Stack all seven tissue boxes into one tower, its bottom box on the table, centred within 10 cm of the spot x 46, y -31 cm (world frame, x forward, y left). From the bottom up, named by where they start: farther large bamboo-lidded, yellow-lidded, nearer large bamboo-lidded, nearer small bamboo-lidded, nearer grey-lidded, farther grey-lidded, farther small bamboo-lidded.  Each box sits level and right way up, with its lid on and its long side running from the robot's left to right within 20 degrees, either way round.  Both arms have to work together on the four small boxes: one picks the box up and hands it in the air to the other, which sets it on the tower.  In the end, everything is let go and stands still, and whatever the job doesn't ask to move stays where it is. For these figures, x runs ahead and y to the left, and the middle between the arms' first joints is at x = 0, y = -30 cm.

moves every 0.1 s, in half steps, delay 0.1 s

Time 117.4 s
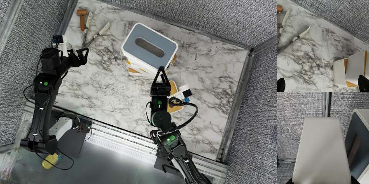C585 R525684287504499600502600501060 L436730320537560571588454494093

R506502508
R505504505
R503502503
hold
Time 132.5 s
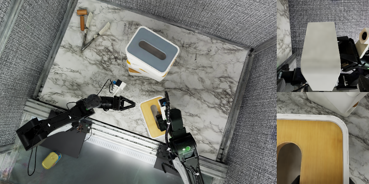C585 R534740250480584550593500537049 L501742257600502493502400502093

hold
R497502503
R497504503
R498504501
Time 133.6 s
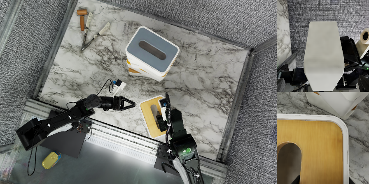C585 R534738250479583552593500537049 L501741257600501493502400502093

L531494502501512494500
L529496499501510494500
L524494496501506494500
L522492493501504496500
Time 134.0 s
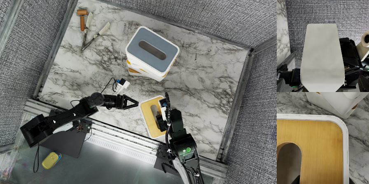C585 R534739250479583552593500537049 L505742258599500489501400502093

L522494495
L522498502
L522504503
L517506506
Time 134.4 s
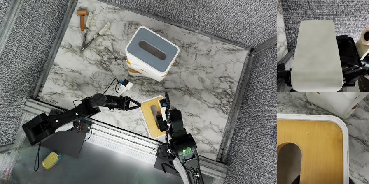C585 R534739250479583552593500537049 L508740256599499487499400501093

L513504505
L509504506
L507504506
L507506506
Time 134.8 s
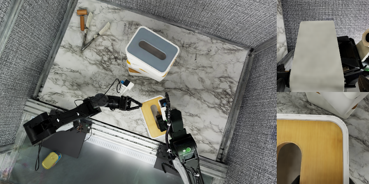C585 R534739250479583552593500537049 L509740256599499487499400501093

L507506506500498500460
L505504505500498500460
L503500503500500500470
L500496502502500499485
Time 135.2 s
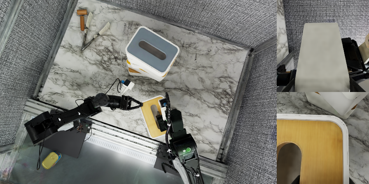C585 R534739250479583552593500537049 L510741256599500488500400502060

L500496500502500499485
L500496500502500499485
L500496500
L500496502
L500496500
L500496500
L500496500
L500496500
L500496500
L500496500
L500496500
hold
L500496500
L500496500
L500496500
R500500500498498500517
R500500500498498500517 L500496500
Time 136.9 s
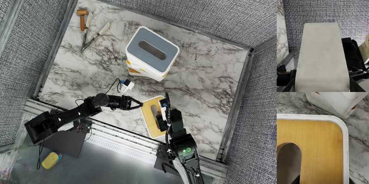C585 R534739250479583552593500537050 L510741256599500488500400501060

R500500500498498500514 L500496500
L500494500
R504498501 L500492500
R504498499 L500492500
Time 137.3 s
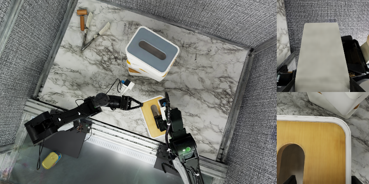C585 R533739250478583551593501538065 L510742256599501488501400500060

R504498499 L500492500
L500492500
R503492497 L500492500
R503486495 L500492500
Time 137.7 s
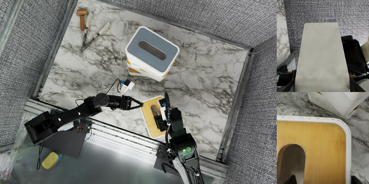C585 R533739250478583551592501538065 L510742256599501488501400500060

R504474491 L500494500
R507470487 L500494500
R508460484
R509454480
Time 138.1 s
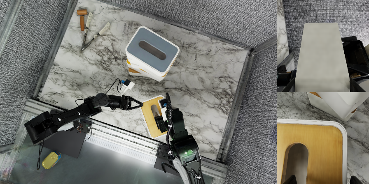C585 R533733250478582552592501539065 L510741256599500488500400501060

R519446472495504497500
R528444464491508496500
R554460472491520496500
R578476487492532498500
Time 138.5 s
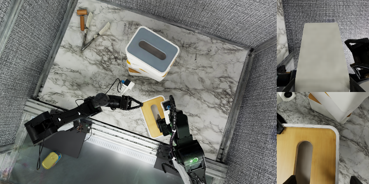C585 R535721248478581554593500537065 L510741256599499488500400501060

R572500493492532498500
R571508495494532499500 L494494500
R575510498496534499500 L489488501500498502490
R568508499498532500500 L488486499
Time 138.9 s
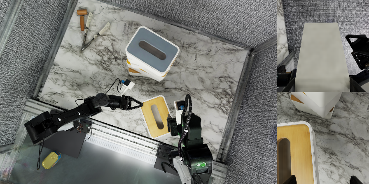C585 R547719247488582556598500520065 L510741256599499488500400501060

R569510497498532500500 L477476500499494504490
R574514494498534500500 L470472503498492508490
R566516494498532500500 L472480503498492510490
R568518492498532500500 L467476508497488512490
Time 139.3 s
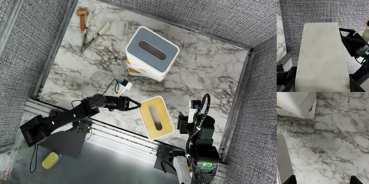C585 R560719248500582557600500500065 L507735255599499488499400500060

R573518496500534498500 L462480511494484515490
R571516497500532498500 L464488513494484515490
R571518497500532498500 L461472515497482512490
R571518495500532498500 L461462515497480512490
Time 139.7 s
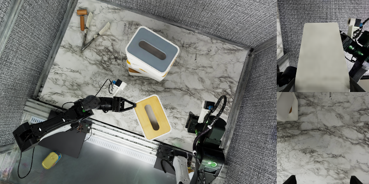C585 R570721246509583555598501482065 L502728255600499494499400501060

R563518497500528498500 L467472514497482512490
R548516498500522500500 L465460516499480510490
R539514500500518500500 L466460518499478510490
R538516497498516500500 L466460518499476510490
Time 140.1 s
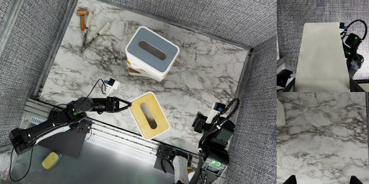C585 R579722245517583554595500469065 L497718256600499501499400501060

R525516500498512500500 L465450518500474508490
R516516502498506500500 L466444514500476506490
R510514502 L467440514501476504490
R508512502 L475462510500480506490
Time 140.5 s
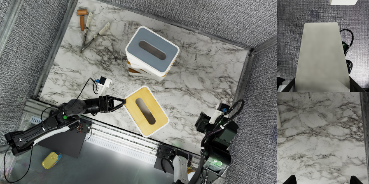C585 R582723245519583553594500465065 L492705258599498513498400500060

R508512502 L474462512500480506490
R508510502 L474458514502478507490
R506508501 L471446515503476505490
R504504501 L472434520504474501490
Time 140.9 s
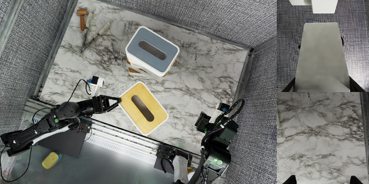C585 R583724245519583552593500464065 L488695259598496521496400499060

L475434525504472501490
L480450530503472505490
L484456537500468506490
L487456544500466506490
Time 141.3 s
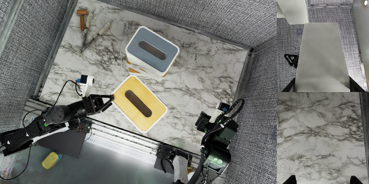C585 R583725245520583552593500464065 L484679261594490532491400495060

L491464543500468506490
L496464555500462506490
L503466563499458506490
L506476557498464508490
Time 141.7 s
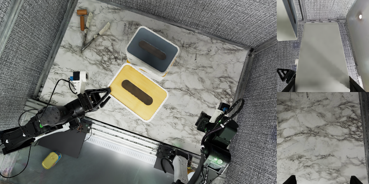C585 R583725245520583552593500464065 L483669267588489546490401494060

L514488567496462509490
L518498577493458511490
L518502567496464509490
L524514570493462511490
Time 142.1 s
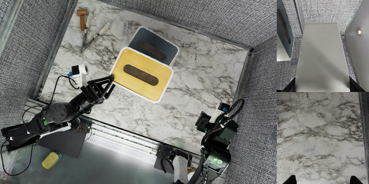C585 R583725245520583552593500464065 L486664277578490562492400494060

L523520572493462511490
L520514567494466509490
L520518561494470507490
L515520555494474507490
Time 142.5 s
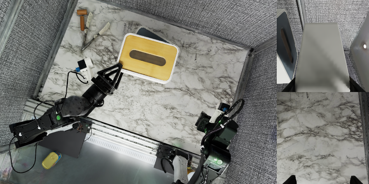C585 R583725245521583552593500464065 L492665286567495574497400497060

L511516548497476505490
L508514541497480503490
L506512534497482503490
L505508528498486501490
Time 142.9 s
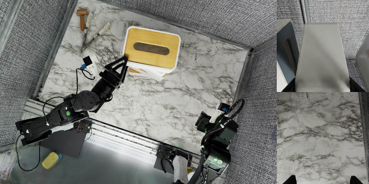C585 R583725245521583552593500464065 L495668293560499580500400498060

L504506526498488500490
L502508523498490501490
L504508524500492502490
L507508522500492502490
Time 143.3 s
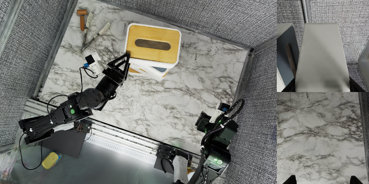C585 R583725245521583552593500464065 L497668295557500582501400499060

L505508520500492502490
L502506515500494502490
L499502510
L498500510
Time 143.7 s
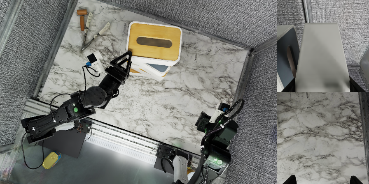C585 R583725245521583552593500464065 L498669297555500584502400499060

L496500509
L498502508
L498506508
L501504504
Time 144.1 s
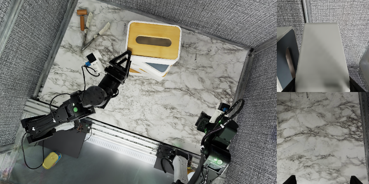C585 R583725245521583552593500464065 L497669297554500584501400499060

L501504502
hold
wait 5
L498516501498500500490
L494526500496498499490
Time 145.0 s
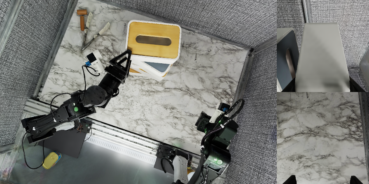C585 R583725245521583552593500464065 L497669298554500584501400499060

L491538502
L486534497495498497490
L479520493498500493490
L477516492
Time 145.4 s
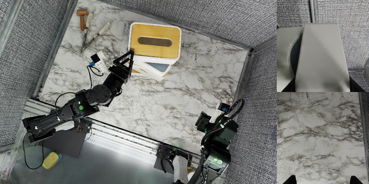C585 R583725245520583552593500464065 L499676299553502585502400502060

L481518493
L487520495
L491516496
L491514496
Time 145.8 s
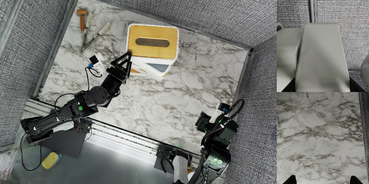C585 R583725245520583552593500464065 L497678299553500585498400501060

L491512496499500506535
L491512496499500506535
L491516496498500508524
L495532497495500513500
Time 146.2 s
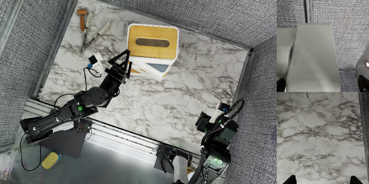C585 R583725245520583552593500464065 L496675298553496585493400499093

L500540500494500517500
L506542501494500517500
L501532494494500515500
L497516487495500511500
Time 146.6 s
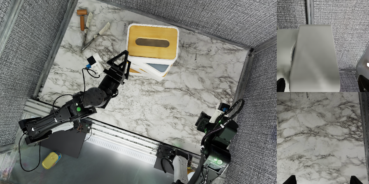C585 R583725245520583552593500464065 L496676298552498585495400500093

L489506477498500508500
L481500468
L474496454
L470498449
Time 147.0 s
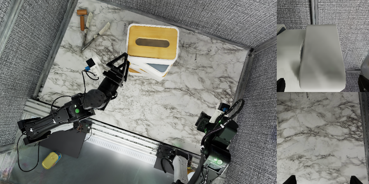C585 R583725245520583552593500464065 L494678296552500585498400502093

L472502449
L474504456
L478508464499498506500
L485510471499498506500
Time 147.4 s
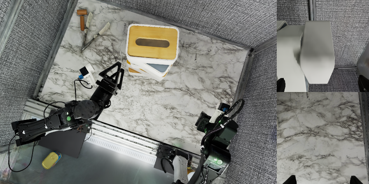C585 R583725245520583552593500464065 L489676288553499585497400501093

L489512479499498506500
L492512482499500506500
L492510482499500506500
L493508480
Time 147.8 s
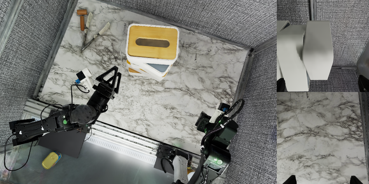C585 R583725245520583552593500464065 L487676284552500585497400501093

L493508480
L494508482
L497510487
L500510492
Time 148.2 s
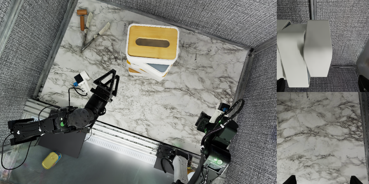C585 R583725245520583552593500464065 L485676282552500585497400501093

L503510495
L505508495
L505508495
L505506495
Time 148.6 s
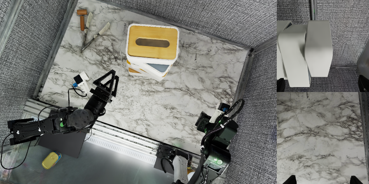C585 R583725245520583552593500464065 L485677281552500585498400502093

L503504497
L502504499
hold
hold
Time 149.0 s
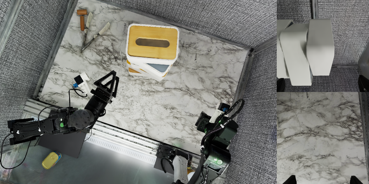C585 R583725245520583552593500464065 L485677281552501585499400502093

hold
hold
hold
hold
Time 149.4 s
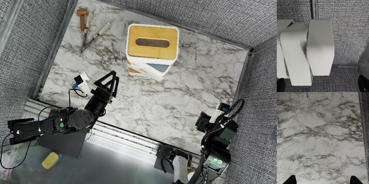C585 R583725245520583552593500464065 L485677281552501585499400502093

hold
hold
hold
hold
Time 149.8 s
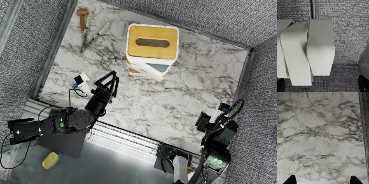C585 R583725245520583552593500464065 L485677281552501585499400502093

hold
hold
hold
hold
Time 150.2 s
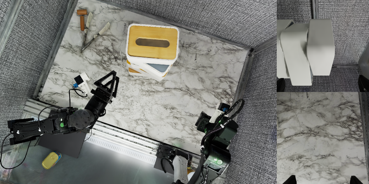C585 R583725245520583552593500464065 L485677281552501585499400502093

done
